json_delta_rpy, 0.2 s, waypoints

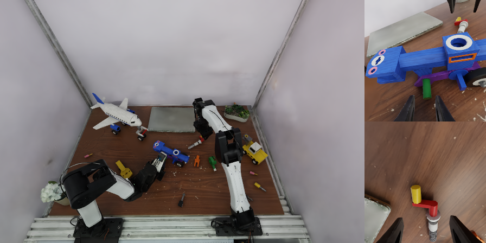R 463 -183 57, 3 -6 -100, -86 -50 0, 61. L 296 46 50, 84 -36 -39, -47 -86 -21, 29. Camera -120 -53 896, 63 -1 -78, -1 -100 1

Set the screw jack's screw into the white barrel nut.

{"right": {"position": {"x": 5.5, "y": 5.1, "z": -17.7}, "rotation": {"roll": 0.4, "pitch": -1.3, "yaw": 0.5}, "grip": 0.65}, "left": {"position": {"x": -0.1, "y": 0.1, "z": -0.2}}}
